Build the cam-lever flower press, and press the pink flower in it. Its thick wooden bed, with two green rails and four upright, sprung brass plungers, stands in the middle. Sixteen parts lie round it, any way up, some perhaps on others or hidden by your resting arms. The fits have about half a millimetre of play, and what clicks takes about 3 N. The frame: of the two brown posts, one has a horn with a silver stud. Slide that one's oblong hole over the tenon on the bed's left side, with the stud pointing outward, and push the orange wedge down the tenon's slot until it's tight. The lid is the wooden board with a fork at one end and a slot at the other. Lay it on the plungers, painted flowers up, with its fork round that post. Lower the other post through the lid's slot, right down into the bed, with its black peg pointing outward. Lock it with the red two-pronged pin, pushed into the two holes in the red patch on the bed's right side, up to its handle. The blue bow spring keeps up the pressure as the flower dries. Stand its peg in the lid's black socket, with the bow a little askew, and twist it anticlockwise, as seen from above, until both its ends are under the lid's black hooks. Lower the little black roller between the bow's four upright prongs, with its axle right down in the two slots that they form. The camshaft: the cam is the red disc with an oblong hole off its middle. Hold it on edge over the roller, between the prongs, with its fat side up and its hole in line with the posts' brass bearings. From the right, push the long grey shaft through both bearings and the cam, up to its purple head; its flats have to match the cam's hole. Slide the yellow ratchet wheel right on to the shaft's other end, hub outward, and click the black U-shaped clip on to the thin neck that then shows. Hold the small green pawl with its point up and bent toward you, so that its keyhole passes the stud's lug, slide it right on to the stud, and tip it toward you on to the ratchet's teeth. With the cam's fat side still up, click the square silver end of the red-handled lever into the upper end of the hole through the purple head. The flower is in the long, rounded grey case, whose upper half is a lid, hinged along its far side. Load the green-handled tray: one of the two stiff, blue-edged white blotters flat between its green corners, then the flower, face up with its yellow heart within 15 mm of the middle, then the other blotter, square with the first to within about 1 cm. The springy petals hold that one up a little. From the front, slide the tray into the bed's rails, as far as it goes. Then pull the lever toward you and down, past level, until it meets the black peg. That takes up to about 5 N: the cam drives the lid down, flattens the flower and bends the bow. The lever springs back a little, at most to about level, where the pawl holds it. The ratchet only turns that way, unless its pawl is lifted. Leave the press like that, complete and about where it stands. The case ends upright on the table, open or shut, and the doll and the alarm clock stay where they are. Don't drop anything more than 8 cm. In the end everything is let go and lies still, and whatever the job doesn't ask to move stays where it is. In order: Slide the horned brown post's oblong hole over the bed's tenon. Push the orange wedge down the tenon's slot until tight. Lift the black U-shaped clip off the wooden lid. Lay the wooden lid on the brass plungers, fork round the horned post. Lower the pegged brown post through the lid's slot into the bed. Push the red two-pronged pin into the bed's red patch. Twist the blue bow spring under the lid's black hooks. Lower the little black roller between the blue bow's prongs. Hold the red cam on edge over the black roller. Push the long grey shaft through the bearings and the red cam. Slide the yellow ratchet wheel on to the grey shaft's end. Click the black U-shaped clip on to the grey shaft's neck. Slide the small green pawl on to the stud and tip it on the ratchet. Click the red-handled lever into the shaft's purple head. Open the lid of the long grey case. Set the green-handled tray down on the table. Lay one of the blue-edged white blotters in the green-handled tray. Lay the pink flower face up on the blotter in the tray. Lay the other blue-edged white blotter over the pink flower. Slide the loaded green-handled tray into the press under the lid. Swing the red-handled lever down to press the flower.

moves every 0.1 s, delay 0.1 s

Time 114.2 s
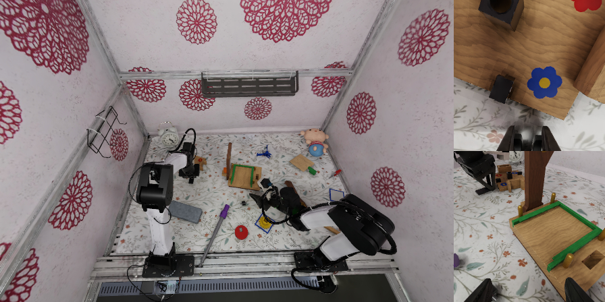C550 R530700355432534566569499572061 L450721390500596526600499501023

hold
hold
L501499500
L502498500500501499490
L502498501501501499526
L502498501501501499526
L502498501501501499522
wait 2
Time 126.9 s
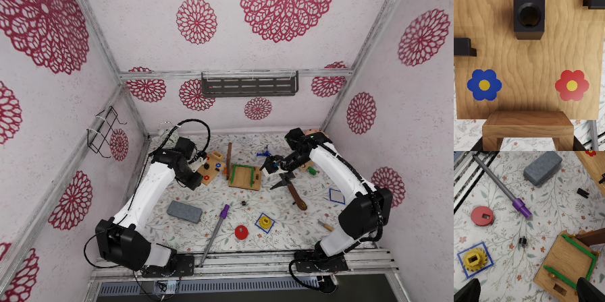C550 R538664348431572487461479590081 L467674351517595526577504436054

L537496493515519495490
L536496493514518494490
L537497493514517493490
L537499491514516493490
L537498489513516493490
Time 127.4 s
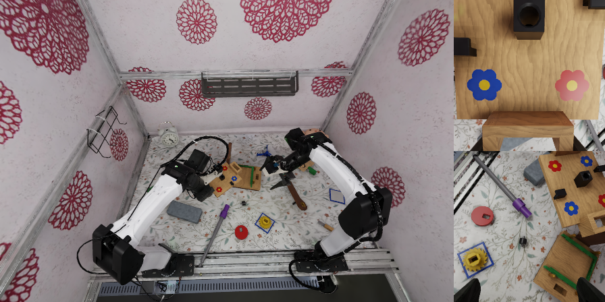C550 R538664348431572487461479590081 L480679342524594526558508419054

L533496491513514493490
L529494494513512492490
L525494496512510492490
L521491500511508492490
L519490501510506492490
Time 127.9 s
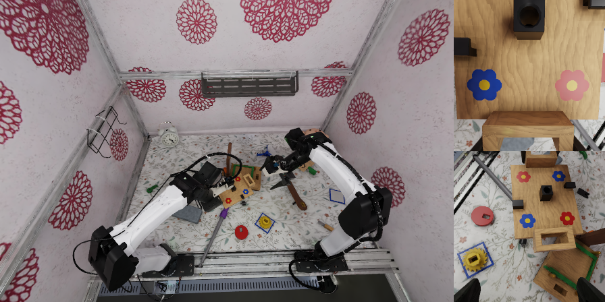C550 R538664348431572487461479590081 L487682336528592526545512411054

L518490501510506492490
L517491500509505492490
L516491500509505492490
L516490501509505492490
L516490501509505492490
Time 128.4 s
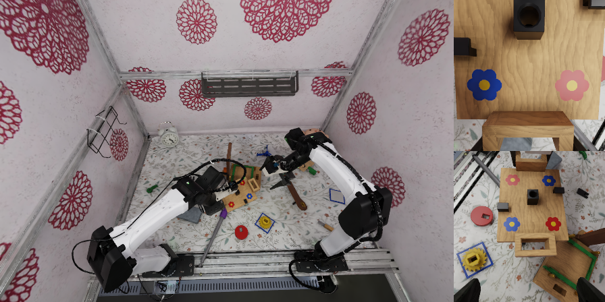C550 R538664348431572487461479590081 L490683333530592527539513409054

L515490501508505492490
L513489503508503492490
L512488505508502492490
L511488505507502492490
L511488506507501492490
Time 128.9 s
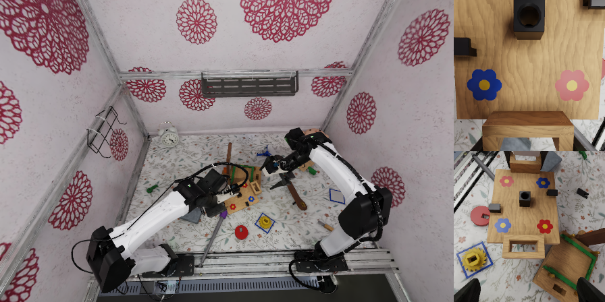C550 R538664348431572487461479590081 L491684332531591527537514408054

L510488505507501492490
L510488505507501492490
L510489505506501492490
L509491506505501494490
L507495505503501496490
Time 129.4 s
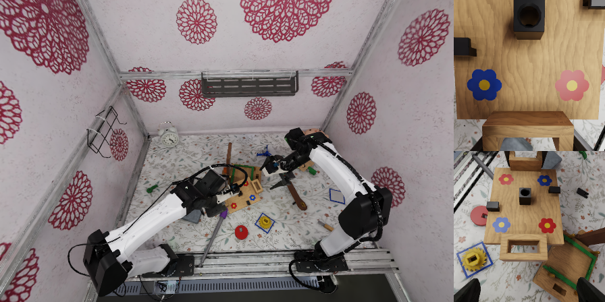C550 R538664348431572487461479590081 L493681333536588531537517409054

L504498502
hold
hold
hold
hold
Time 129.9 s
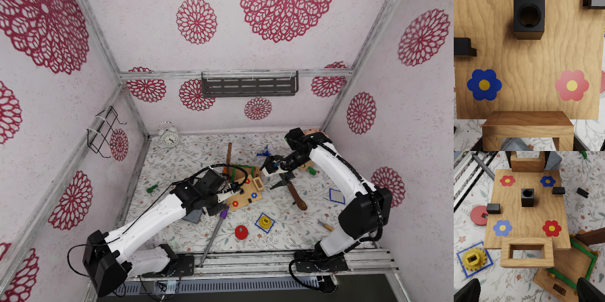C550 R538664348432572488461479590081 L494681334538587532537518409054

hold
hold
hold
R495503499
R489507497
R487511497
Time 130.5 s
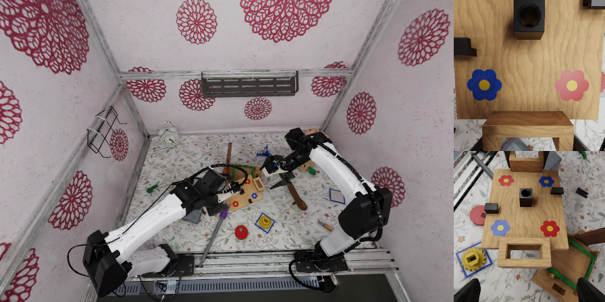C550 R537664349431572489461477589081 L494681334538587532536518409054

R485514495
R491510496
R492508497
R493508497
R492508495
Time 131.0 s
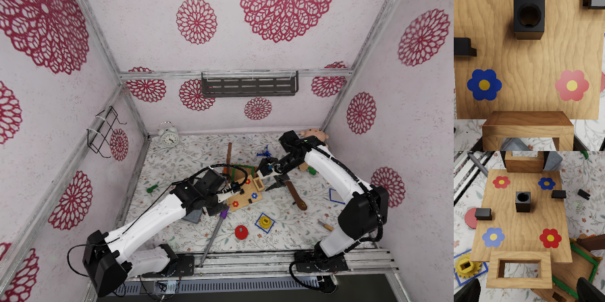C550 R533669348432572488461478589081 L494681334538587532536518409054

R495505495
R495504496
R495504496
R494506494
R494505494
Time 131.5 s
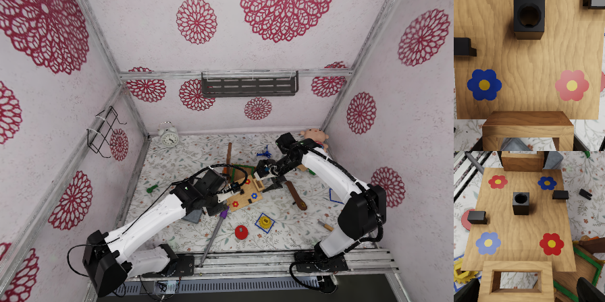C550 R531671348432572487461479590081 L494681334538587532536518409054

R496503495
R498500496
R499500495
R500500495
R500499495
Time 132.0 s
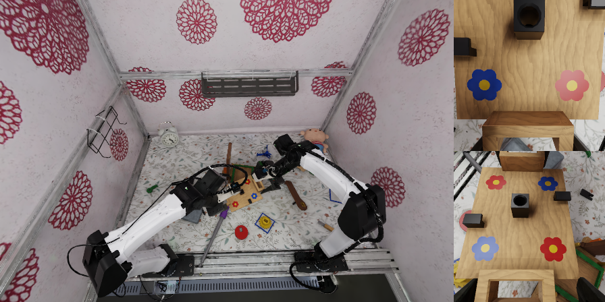C550 R530673347432572487461479590081 L494681333538587532536518409054

R500497497
R500498498
hold
hold
hold
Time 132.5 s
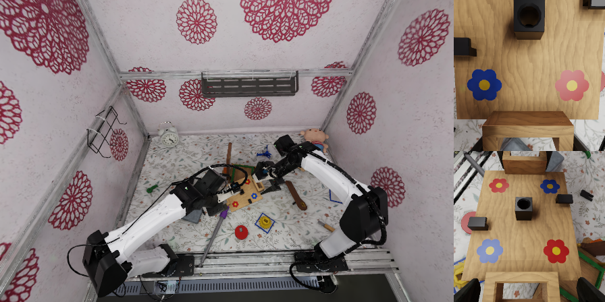C550 R530672346431572488462478590081 L494681333538587532536518409054

R500501500500499501460
R500501500500499501460
R500500500500499501460
R499499501500500501460
R499500501500500501460
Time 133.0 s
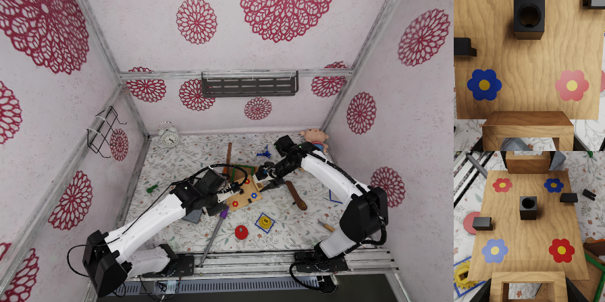C550 R530672346432572487462480590054 L494681334538587532537518409054

R499500501500500501460
R499500501
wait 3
L501501500500500500526
L501501500500500500526
L501501500500500500523
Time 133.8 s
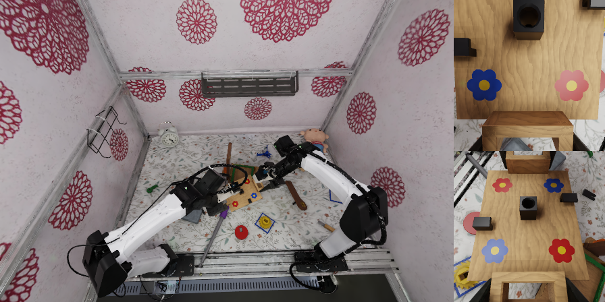C550 R530673346432572488462479590054 L494680334539586532537518409078

L499502500
L498503500
L498503500
L498502500
L493493497
L488483494
L485473490
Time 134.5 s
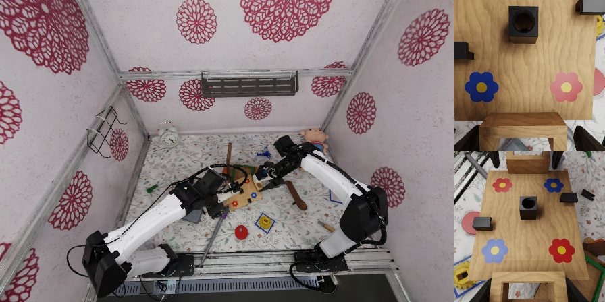C550 R530672346431572488462479590054 L494680333538587531536517408079

L485465489
L488474492
L490488494
L493499496497499503500
L495500498497499502500
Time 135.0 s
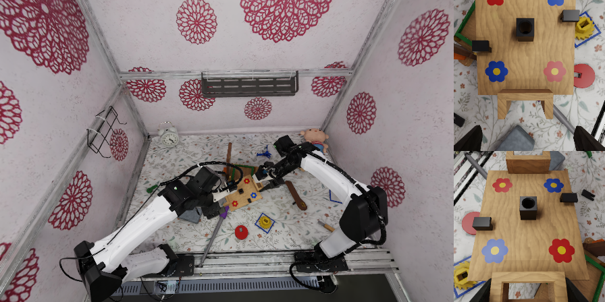C550 R530673346431572488462479590054 L491671330539586533536518409079

L497498500
L498497501
L499498502
hold
hold
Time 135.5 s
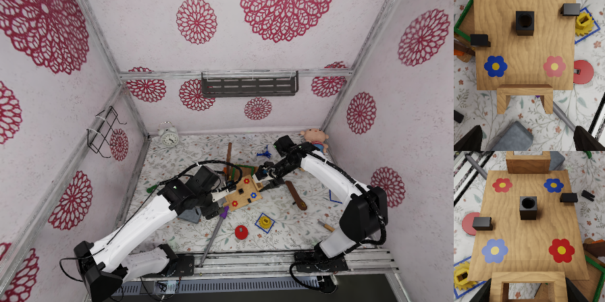C550 R529672346431571487462479590054 L490671330538587532537517409079

hold
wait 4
R506504511499504501490
R512508522498508501490
R518514531496512501490
R521518536495515502490
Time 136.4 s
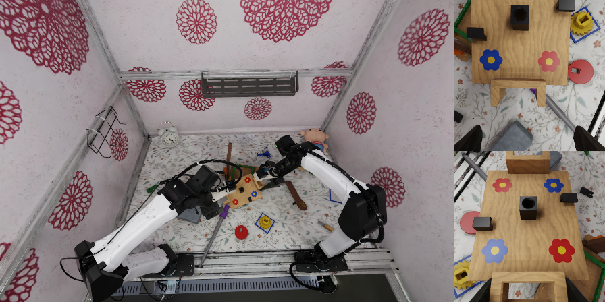C550 R532675351430571490467481593054 L490671330538587531537517408079

R519517533495514502490
R520518531495514503490
R522520529494514503490
R524522529493515503490
R525523528492516503490
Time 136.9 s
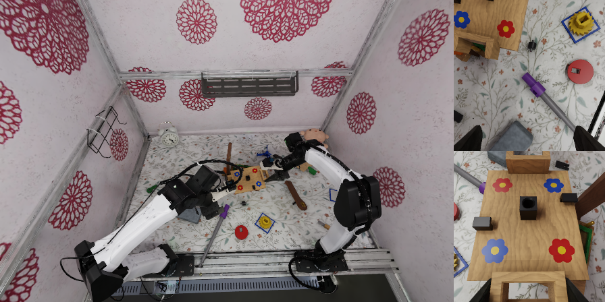C550 R542681365427569500486486598054 L490671330538587531537517408079

R526524527492516504490
R525523524493515504490
R524525525493516504490
R523526525492517505490
R517523521493515504490
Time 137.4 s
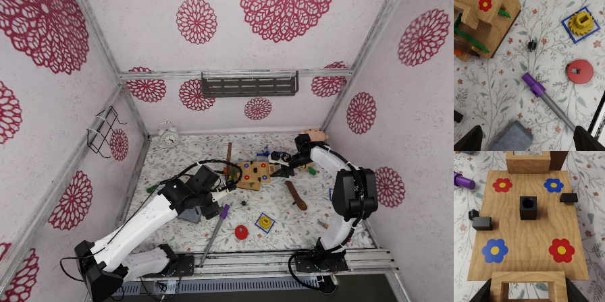C550 R552690376426566510507494600054 L490671330538587531537517408079

R499517513495511504490
R483511506497506503490
R475507502498503502490
R478504501
R483506501
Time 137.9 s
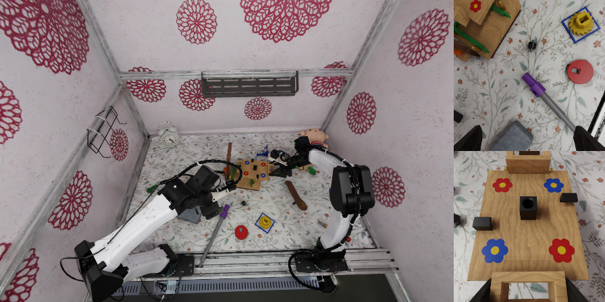C550 R549694379425564513515498599054 L490671330538587531537517408079

R489509502498503501490
R489511501498503500490
R491510500
R493510500
R494511500
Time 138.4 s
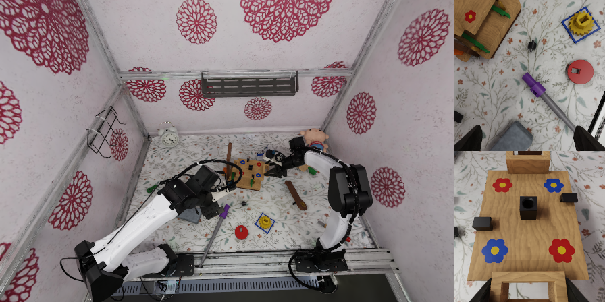C550 R545695380424563514517499599054 L490671330538587531537517408079

R494513501
R493514500
R494513500
R497511500
R499509500
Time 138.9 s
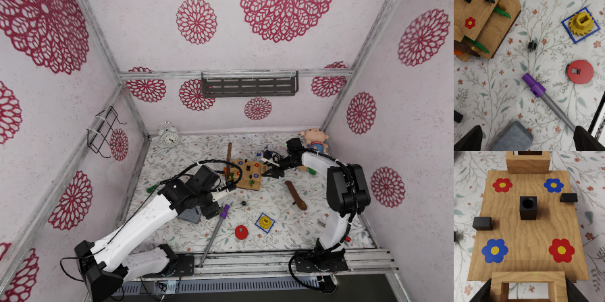C550 R542697380423563514517499599054 L490671330538587531537517408079

R501508500
R501509500
R501509499
R501509499
R501508499
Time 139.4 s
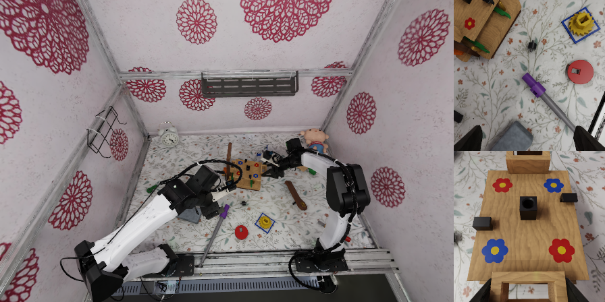C550 R542698380424563514517499598054 L490671330538587531537517408079

R500505501
R500502501
hold
hold
hold
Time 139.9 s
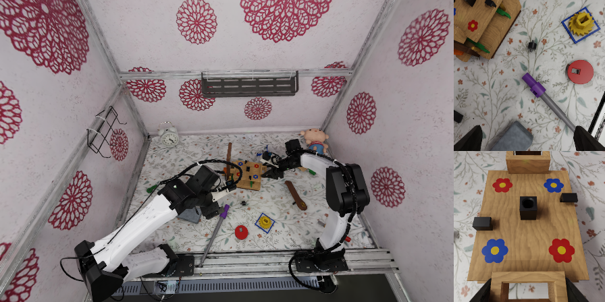C550 R542699380425564515518499598054 L490671330538587531537517408079

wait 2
R498499500
R497499500
R495499501
R494500502
R494500503
R495499503
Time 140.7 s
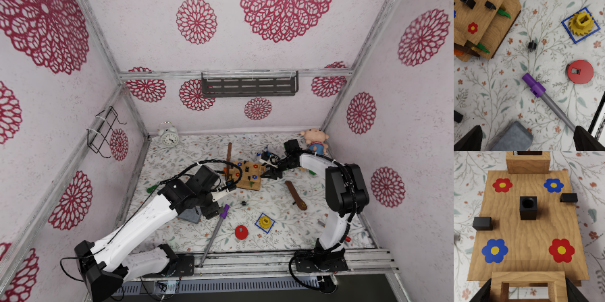C550 R541699380425564514518500598054 L490671330538587531537517408079

R495499504
R493499504501500501490
R493499504
R495498503
R497498502
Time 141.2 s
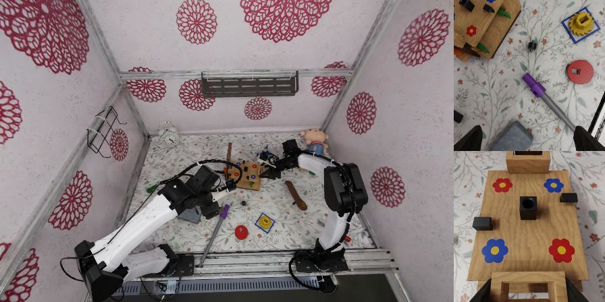C550 R540699381425564514519500598054 L490671330538587531537517408079

R498498502
R498498502
R498497502
R499497501
R499497501
R499497501
R499497501
R499497501
R499497501
R499497501
